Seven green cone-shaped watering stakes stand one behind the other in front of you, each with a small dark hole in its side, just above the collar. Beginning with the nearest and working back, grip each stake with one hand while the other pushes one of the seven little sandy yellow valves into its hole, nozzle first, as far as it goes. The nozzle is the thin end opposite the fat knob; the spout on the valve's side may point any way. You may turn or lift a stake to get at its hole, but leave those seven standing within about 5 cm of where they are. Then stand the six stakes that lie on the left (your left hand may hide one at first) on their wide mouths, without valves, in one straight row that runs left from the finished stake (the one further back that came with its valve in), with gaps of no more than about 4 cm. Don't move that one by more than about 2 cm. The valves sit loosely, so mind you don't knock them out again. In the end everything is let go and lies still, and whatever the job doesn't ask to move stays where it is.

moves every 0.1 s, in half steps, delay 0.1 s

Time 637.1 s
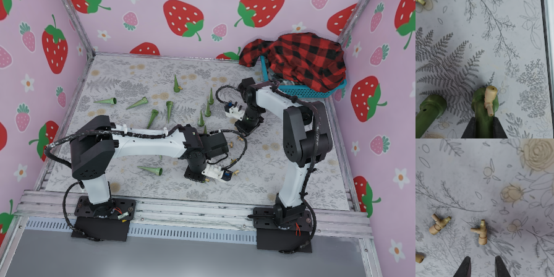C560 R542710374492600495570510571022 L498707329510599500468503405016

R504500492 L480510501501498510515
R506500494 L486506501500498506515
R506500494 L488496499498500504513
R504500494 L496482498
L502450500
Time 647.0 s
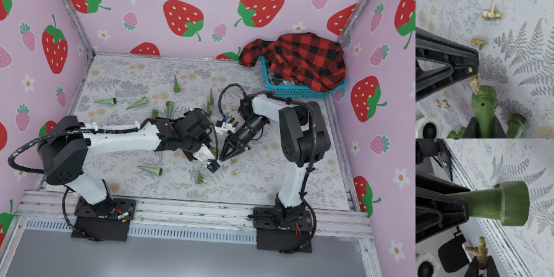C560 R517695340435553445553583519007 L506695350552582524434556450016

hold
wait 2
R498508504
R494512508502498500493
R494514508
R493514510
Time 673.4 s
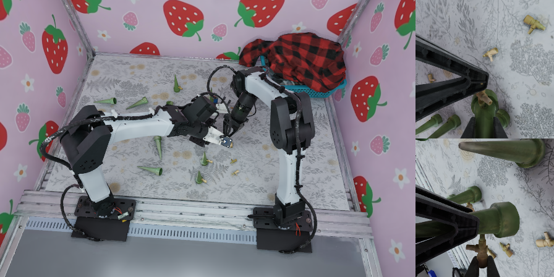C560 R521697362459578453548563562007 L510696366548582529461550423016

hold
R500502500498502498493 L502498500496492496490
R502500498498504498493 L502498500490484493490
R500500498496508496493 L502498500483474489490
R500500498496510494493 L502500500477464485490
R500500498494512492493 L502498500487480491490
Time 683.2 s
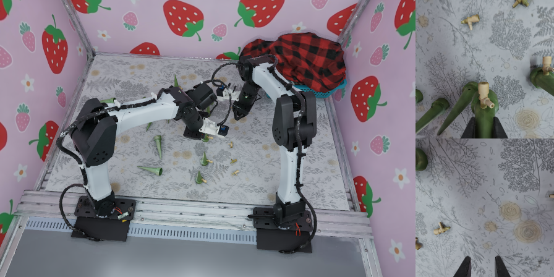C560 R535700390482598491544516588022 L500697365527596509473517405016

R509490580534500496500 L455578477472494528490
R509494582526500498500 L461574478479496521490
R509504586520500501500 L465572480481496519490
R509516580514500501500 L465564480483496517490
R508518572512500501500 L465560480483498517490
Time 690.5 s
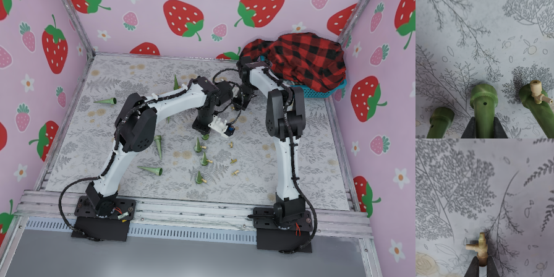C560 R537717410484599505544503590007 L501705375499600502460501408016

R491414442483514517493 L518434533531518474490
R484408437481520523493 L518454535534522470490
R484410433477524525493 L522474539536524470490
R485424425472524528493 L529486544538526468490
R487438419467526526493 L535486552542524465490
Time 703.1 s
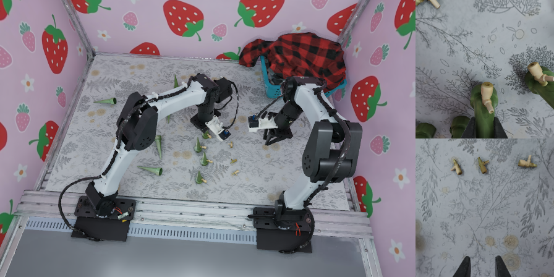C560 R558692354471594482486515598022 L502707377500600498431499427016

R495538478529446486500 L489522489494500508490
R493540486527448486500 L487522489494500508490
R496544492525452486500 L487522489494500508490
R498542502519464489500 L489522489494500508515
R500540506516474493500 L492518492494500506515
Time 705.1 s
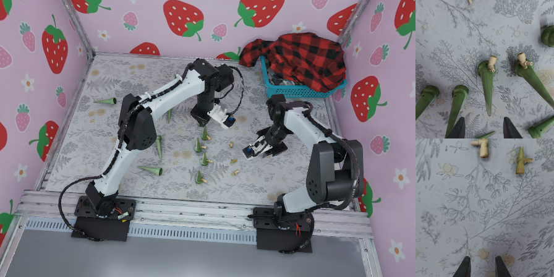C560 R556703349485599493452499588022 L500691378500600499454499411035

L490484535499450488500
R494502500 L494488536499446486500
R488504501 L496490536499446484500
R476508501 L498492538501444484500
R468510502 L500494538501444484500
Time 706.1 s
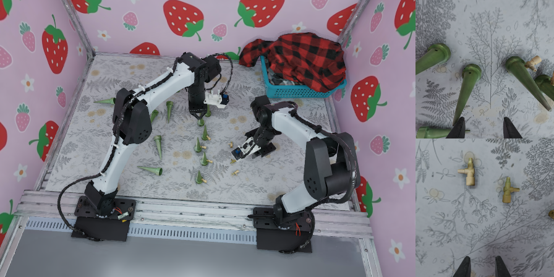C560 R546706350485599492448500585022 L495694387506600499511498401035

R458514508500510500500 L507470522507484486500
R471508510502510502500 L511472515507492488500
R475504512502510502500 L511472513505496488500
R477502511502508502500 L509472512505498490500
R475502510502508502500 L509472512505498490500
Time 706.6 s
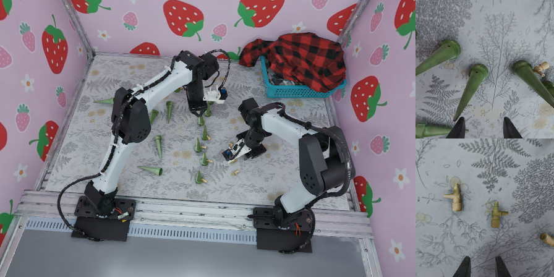C560 R539709349486599491449501586022 L495694389508600500519498402035

R477502509502506502500 L507474512506498492500
R479500511502506502500 L505476512506498492500
R479500511502506502500 L502480508506500494500
R479500511502506502500 L502484504
R483500509502506502500 L502486502
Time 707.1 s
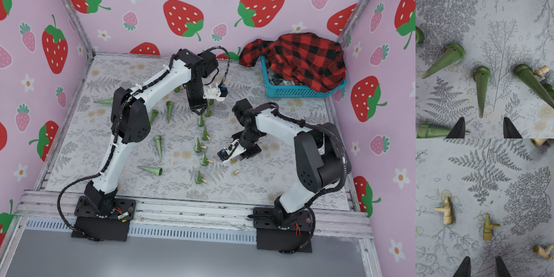C560 R535710350486599491449501586022 L496692391512599501520499402035

R488498509502506502500 L500488498
R492496508502506502500 L500490498
R494496508502506502500 L500496498
R496496508502506502500 L500504498
R496496508 L500508496
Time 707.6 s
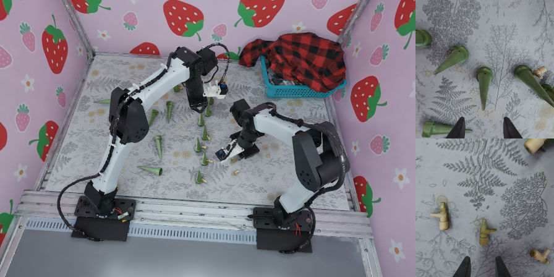C560 R534710350486599491450501587022 L496690391513599504520501402035

R496496506 L500508496
R496498504 L498508498
L498508498
L498508498
L498508498
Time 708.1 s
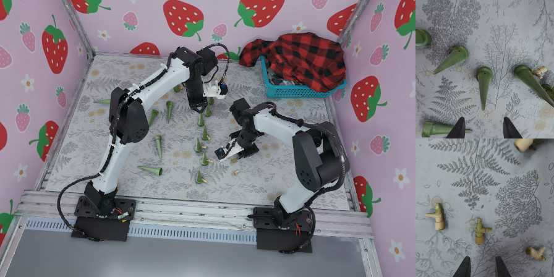C560 R534710351485599492452500588022 L496690391513599503520501402035

L498506500
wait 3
R500508498 L502510502
R502516498 L504520502
R504530494 L504540506
R505544488 L506554508
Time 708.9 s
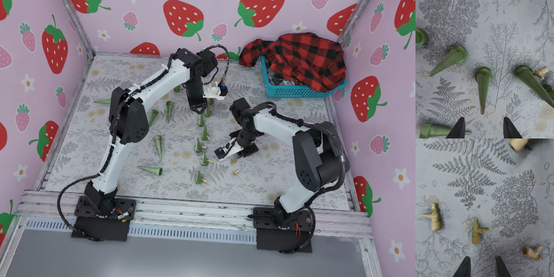C560 R533711352485599494452498588022 L496693390512599502520500402035

R507548484494500500500 L507562510
R505544490 L509566512
R502528494 L509560510
R502518494 L511550511504500496500
R502510492 L511538513504500496500
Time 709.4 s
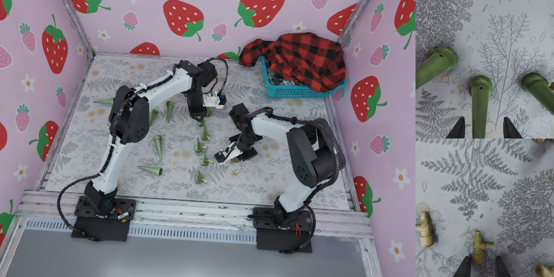C560 R533717351485599493452499588022 L496705390511599501520498402035

R505510490 L511532511
R505510488 L508524508
R505510486 L504522502
R505508488 L502518500
R504506492 L500518498
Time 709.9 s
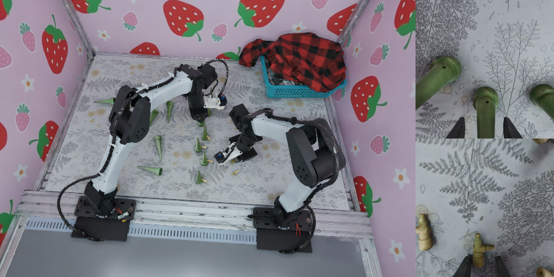C560 R533718350485598492452499588022 L497707392514599503520501402035

R502504496500500500477 L500516498
R502504498500500500477 L498516498
R502502500500500500493 L498516496496500502465
R500502502500500500493 L498518496496500500465
R500490502500500500493 L500504496496500502486
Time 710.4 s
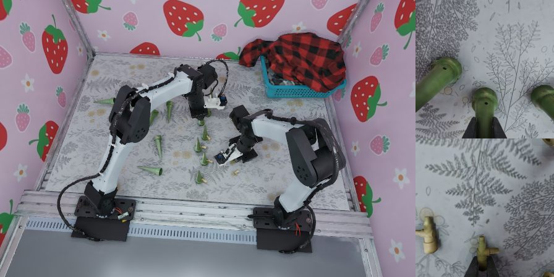C560 R534718350484598491452500588007 L497708392514599504520501402015

R500478502 L500490496498500502486
R505456510506502502493 L508464492498500500486
R505434520514502501493 L513440487
R508412538528504506493 L529420476490498495490
R509404550539504508493 L542416459481496491490
R515406555545504507493 L543432441467494486490
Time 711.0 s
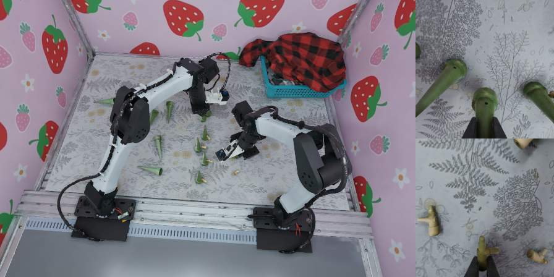C560 R534709353480598500454490588007 L501697392518598504520500402015

R516410559548506505493 L534450430457490483490
R510412566552506505493 L522464427449488483490
R506412572554506507493 L518468429447488481490
R496416572556508507493 L518470431447488479490
R492420571556508507493 L518472429449488477490
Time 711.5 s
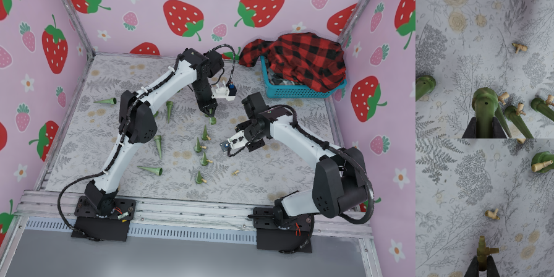C560 R536695361476593526458466584007 L508690382530593481521474406015

R491438555544506505493 L511478447461490482490
R485452543544508505493 L509482449459488482490
R478462533545508507493 L511470453463488478490
R480464529541508508493 L512464461471490480490
R480460533537510510493 L514456465479490481490
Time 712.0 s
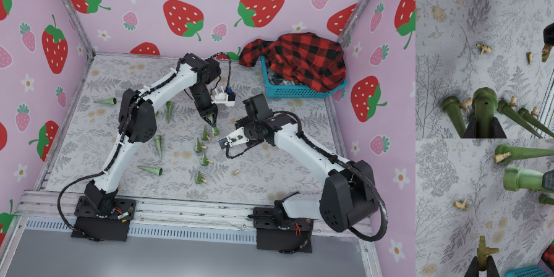C560 R533692364473586544459449575007 L509694372537583459525449418015

R480460535535512508493 L516448471485492481490
R480464527531510508493 L514448471487492481490
R483466525527510508493 L515452475489494483490
R485462525523510509493 L515456475493496486490
R485464525520510507493 L515458477497496488490
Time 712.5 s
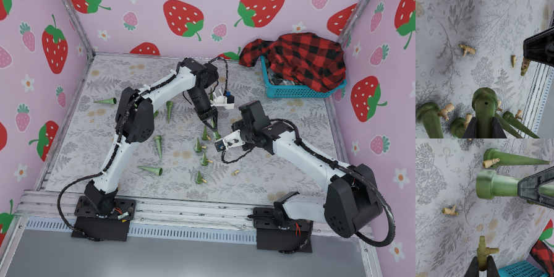C560 R530691366473581551460442571007 L511694369543578454525441423015

R485466521518508507493 L513458477499496490490
R487468521516508507493 L513456477499498490490
R491470521516508507493 L513454483501498490490
R493470520514508505493 L511456485501498490490
R495472518514506505493 L507458488500498492490
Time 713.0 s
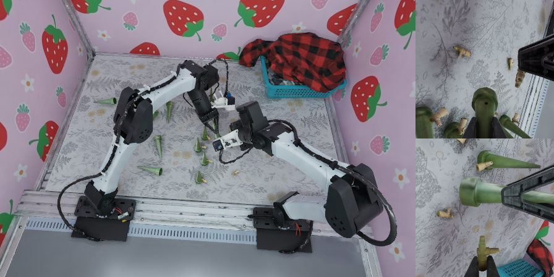C560 R529691366473580553461440570007 L512694367544577454525440424015

R495470518514506505493 L505456488500500492490
R495470518514506505493 L505456488500500492490
R495472516512506505493 L505456488500500492490
R495476514510504505493 L505458490502500492490
R497482510506502504493 L506468492
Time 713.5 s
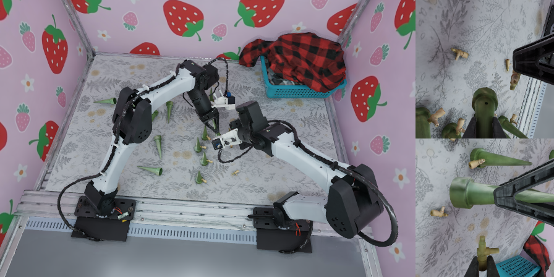C560 R529689367473578557463438569007 L512692367546576455524440424015

R498488506 L502482496
R498492504
R498492502 L498506502
R498494502 L500506504
R498494502 L500506504
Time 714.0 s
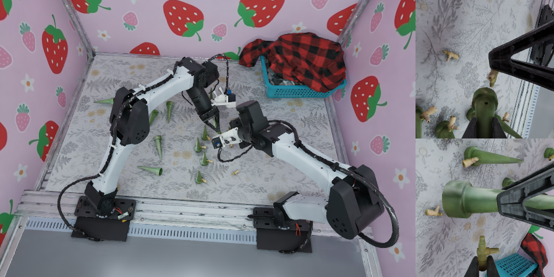C560 R528688368473577558464436568007 L512688366548575455523439424015

R498494502 L500506504
L500506504
L500508502
L500508502
L498508502
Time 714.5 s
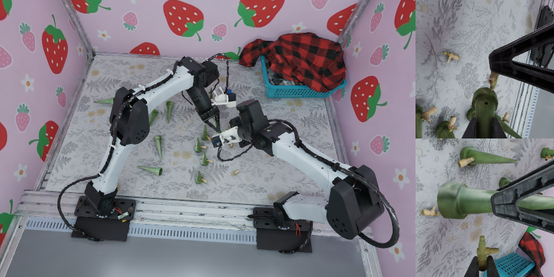C560 R528687368473576559465435567007 L513687366548575455523440424015

L498508502
L500508502
L500508502
L500508502
L498508502
R498510494500502498493 L500508502
R494514492502504498493 L500506500
R494514492 L500506500
R496516494
R498518496
R496520494
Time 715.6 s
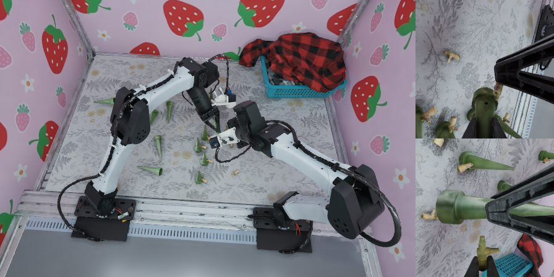C560 R526687368473575560465434567007 L513688366548575454523439424015

R496522494
R496524494
R496526494
R496526494
R498528494496504496493
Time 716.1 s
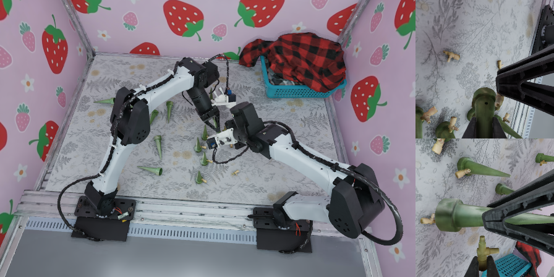C560 R524686367472575560465434566007 L513688366548575454523439424015

R502526496
R504524498
R504522498
R504522498
R504522498
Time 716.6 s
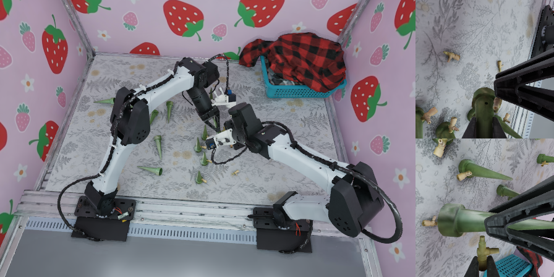C560 R524687367473575560465434567007 L513688366548575455523439424015

R504520498
R502512498
R500504500
hold
hold
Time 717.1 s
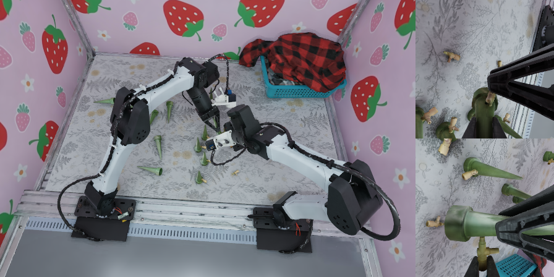C560 R524689367475576560465435568007 L513688366548575455523440424015

hold
hold
R500502500502496498493
R502504500502494496493
R502504502504490494493
R500504504504488492493
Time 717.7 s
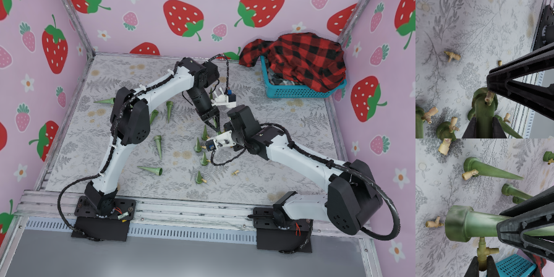C560 R524690367475576560464435567007 L513688366548575455523440424015

R500502504502494496493
R500502502498500502493
R500500498
R500498498
R500498496500498500493
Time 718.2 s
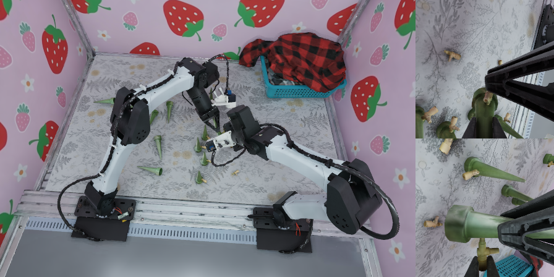C560 R524690367475576560462435566007 L513688366547576455523440424015

R500498496502494496493
R500498498502490494493
R500500498504488492493
R500500498500494496493
R500500498498500500493
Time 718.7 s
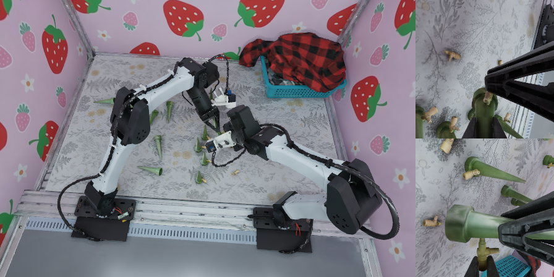C560 R524690367475575560460435564007 L513688366547576455523440424015

hold
hold
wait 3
R502500500
R502500500496504504493
R502502502496506506493
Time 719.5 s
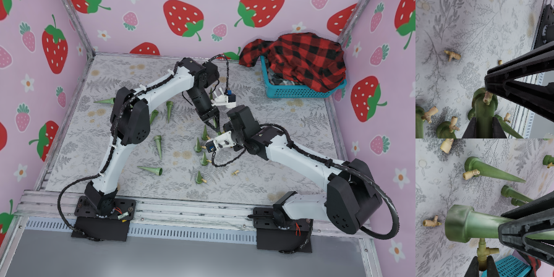C560 R524690367475576560461435565007 L513688366547576455523440424015

R502502502498500500493
R500502502502492494493
R500500500504490492493
R500498498504490492493
R500498496500498498493
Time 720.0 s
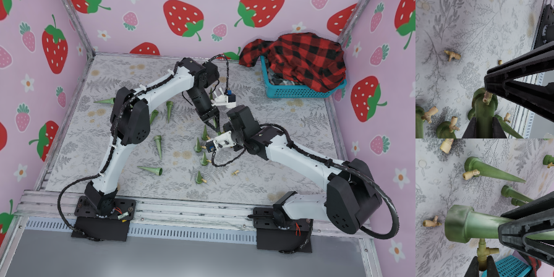C560 R524690367475575560460435564007 L513688366547576455523440424015

R500498496496506504493
R500498498494508508493
R500500498495512510493
R496500498498502504493
R496500498500496496493
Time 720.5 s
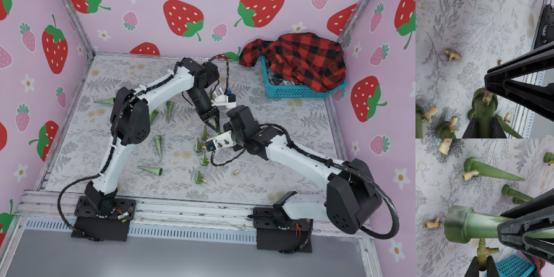C560 R524690367475576560465435567007 L513688366547576455523440424015

R496500498502494496493
R496498500502494496493
R498498500502494496493
R498498500502494496493
R496500500500498498493
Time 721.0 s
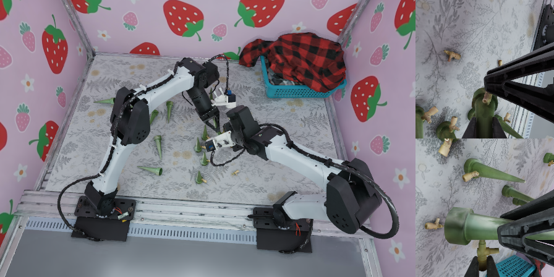C560 R524691367475576560464435567007 L513688366547576455523440424015

R496500500500500500493
R496500498
R498498496
R498498498500498498493
R498498498502494494493
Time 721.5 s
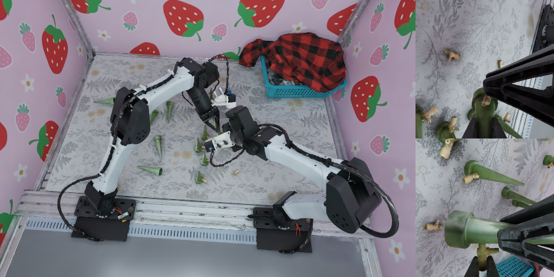C560 R523691367474576560463435566007 L513688366547575454523439424015

R498500498502492494493
R498500500502492494493
R496500500500498498493
R496500498498502502493
R496502498
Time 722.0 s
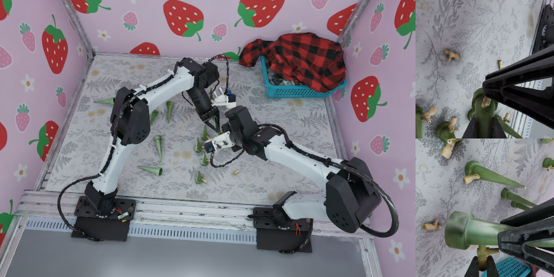C560 R522691367474576560460435565007 L513688366547575454523439424015

hold
hold
hold
R500500498498502500514
hold
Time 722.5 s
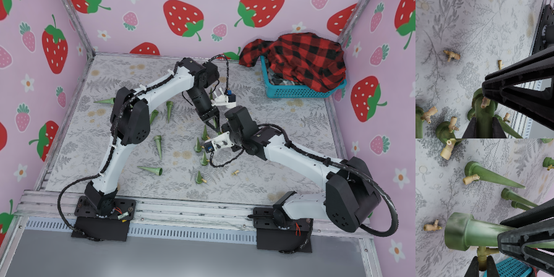C560 R522691367474576560461435565009 L513688366547575454523439424015

R502498498500500500514
R502490504
R508480500
R514470493
R523458481502502504500
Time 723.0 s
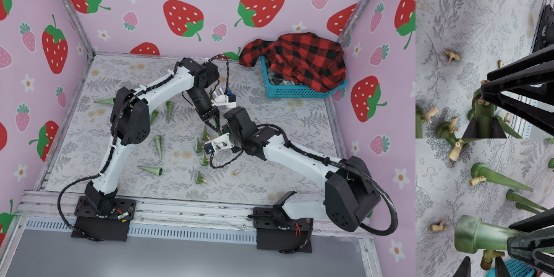C560 R523692365475578558460437567022 L513688366548575455523440424015

R528452470502502502500
R532468458492502498500 L495502510502502502490
R533490448480500493500 L489506519504504502490
R531514442469500488500 L488512533516510503490
R528526436463500484500 L485524545524516507490
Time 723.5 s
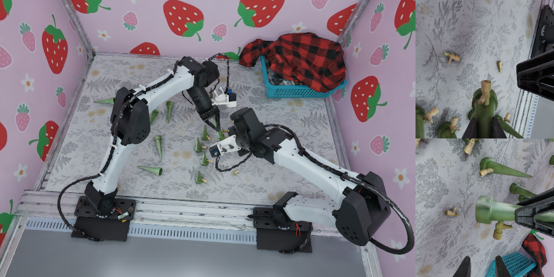C560 R528687359477580555459441570022 L513687367548575455521441422015

R528532436463500484500 L481538553533524510490
R526538438461500482500 L481544557539530514490
R527544442459500482500 L475546558541534518490
R523544445459500482500 L469546558543534519490
R521544449459498484500 L461544554541536522490
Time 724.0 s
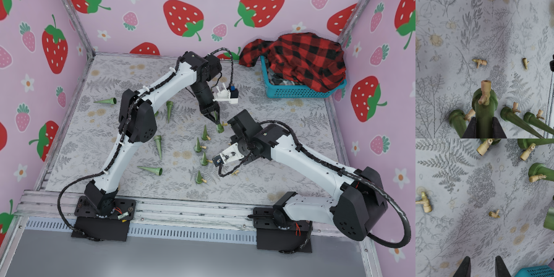C560 R532695347488594532454466582022 L513691378541585467506462408015

R519542451461500484500 L453542551541538524490
R517542457461500486500 L449540551541538524490
R516542463461500486500 L443538549540538526490
R514538469465500488500 L441538550540540528490
R515534475471500490500 L441536548540540528490
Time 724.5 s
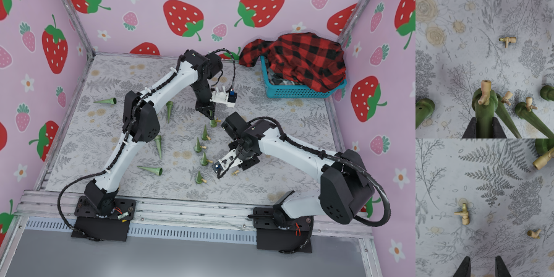C560 R533704341497600509451490587022 L506695385527594481486484402015

R513528481480498493500 L441542546536536526490
R513526485486498495500 L443536545533532522490
R511524487490498497500 L458524543531522512490
R511526489492498498500 L476518539526512504490
R513524487494498498500 L488514531522506501490
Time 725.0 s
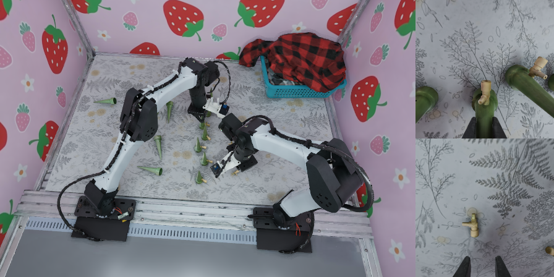C560 R533708340499600503452497587022 L498706389513598486470491405015

R515518485492498496500 L496514526518502499490
R515512485494498496500 L495508524514500501490
R513510487494498496500 L495508524512500503490
R513510485494498496500 L495508524512498503490
R515510485492498496500 L491508517508498506490
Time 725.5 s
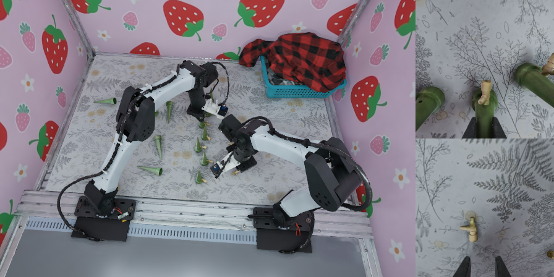C560 R533709340499600503452497587022 L499707391515599492468497405015

R513508487494498496500 L489508513506498506490
R511506489494498498500 L487506511504498506490
R508504492 L489506511504498506490
R506502494 L489506511504498506490
R504500496 L488508509504498506516
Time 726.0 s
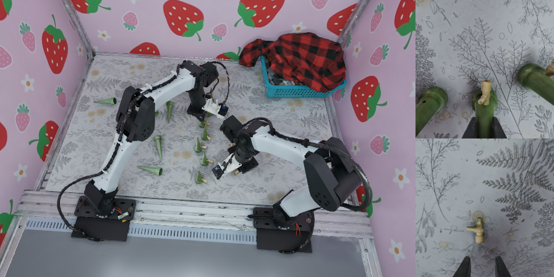C560 R535711339499600501451499587022 L499707391515599492468497405015

L490508507504498506516
L492502504502498504514
L502486500
L510476495
L512468493498500494500
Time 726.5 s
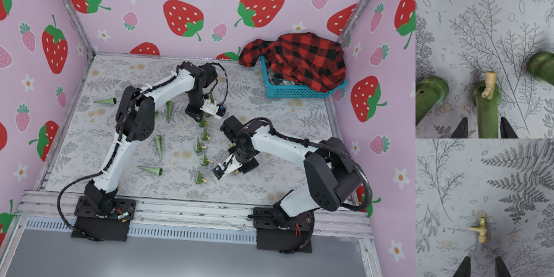C560 R535711339500600500451500587022 L496709393510599496469499405030

L512460493496500494500
L512456491496500494500
L509454489496500494500
L507460486492500496500
L507456484492500492500
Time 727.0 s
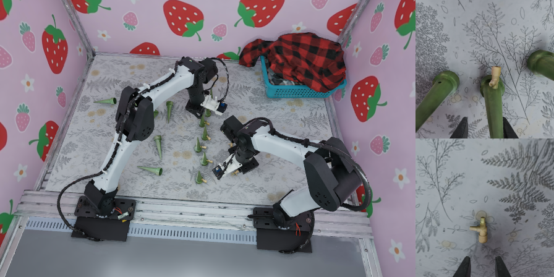C560 R535711339500600500451500587022 L496704394511599498469501405030

L507450486491498488500
L505456482487496487500
L509448481487496483500
L513438487489496479500
L515436485489496479500
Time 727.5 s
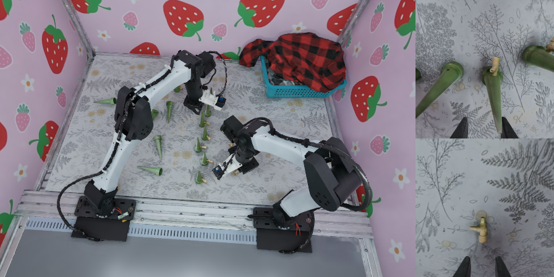C560 R535711339500600500451500587022 L495697395515599497471502404030

L511436487489496477506
L509442489487496477505
L510454497484494471500
L515464509484490463500
L523494511479488457500
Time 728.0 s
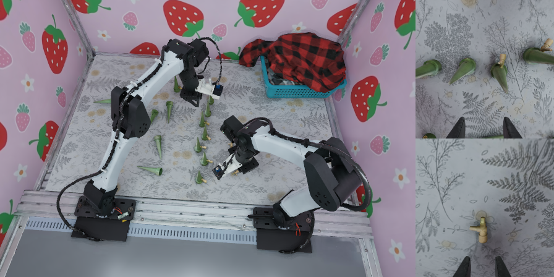C560 R535711339500600500451500587022 L494688398525597497476504403035

L535508512481488453500
L540502504486492459500
L551476507496494458500
L555454511502496460500
L551456507500498464500
